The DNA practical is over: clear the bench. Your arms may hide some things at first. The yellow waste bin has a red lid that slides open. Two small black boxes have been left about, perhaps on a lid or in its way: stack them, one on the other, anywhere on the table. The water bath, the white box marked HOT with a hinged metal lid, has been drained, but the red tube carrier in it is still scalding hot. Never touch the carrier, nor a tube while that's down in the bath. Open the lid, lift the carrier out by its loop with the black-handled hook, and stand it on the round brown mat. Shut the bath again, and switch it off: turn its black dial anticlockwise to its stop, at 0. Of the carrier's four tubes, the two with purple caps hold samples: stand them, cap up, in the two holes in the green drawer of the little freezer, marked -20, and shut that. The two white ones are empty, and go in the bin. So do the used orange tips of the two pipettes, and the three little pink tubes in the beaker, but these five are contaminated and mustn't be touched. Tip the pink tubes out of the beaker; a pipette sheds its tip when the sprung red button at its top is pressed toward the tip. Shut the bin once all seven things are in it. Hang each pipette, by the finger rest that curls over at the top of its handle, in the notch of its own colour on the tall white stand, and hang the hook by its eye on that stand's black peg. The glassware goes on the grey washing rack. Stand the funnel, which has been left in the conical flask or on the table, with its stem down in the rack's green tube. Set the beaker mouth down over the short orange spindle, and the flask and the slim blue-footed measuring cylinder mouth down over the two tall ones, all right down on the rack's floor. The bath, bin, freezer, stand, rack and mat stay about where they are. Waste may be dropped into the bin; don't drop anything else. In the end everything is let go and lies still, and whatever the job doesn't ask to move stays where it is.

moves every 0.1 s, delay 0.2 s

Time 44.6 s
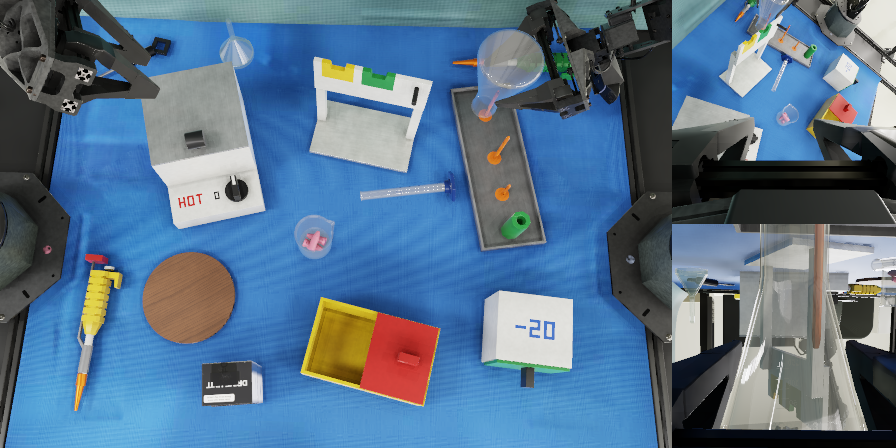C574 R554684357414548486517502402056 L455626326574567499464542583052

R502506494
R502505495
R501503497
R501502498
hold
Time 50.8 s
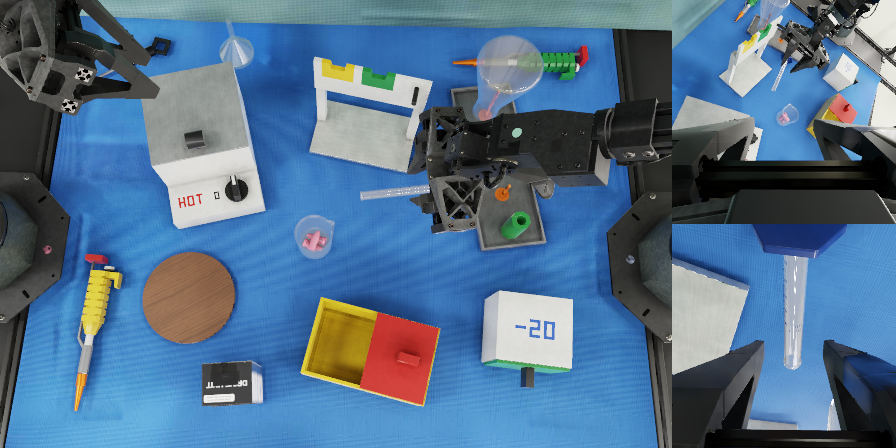C574 R527691323471595515508518402032 L455626326574567499464542583052

R498506501
R496512502
R495515502
R495514502
R496511502
R498506502
R498505502
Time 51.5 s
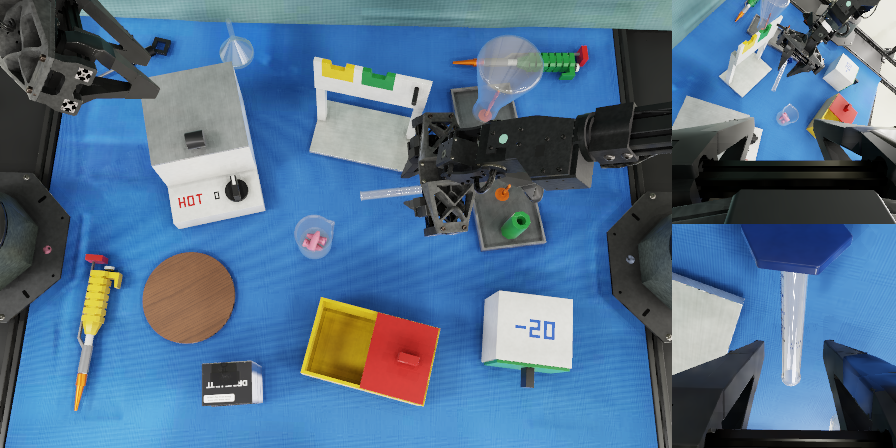C574 R525696323471595514509518402032 L455626326574567499464542583052

R498506502
R497507503
R497507503
R498506503
R499503502
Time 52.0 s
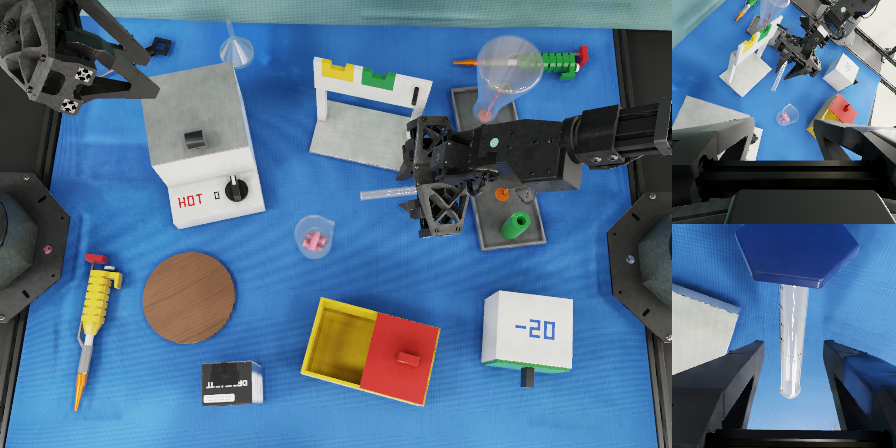C574 R524699324471595514509518402032 L455626326574567499464542583052

hold
hold
hold
hold
R501500501500500500468
R501500501500500500468
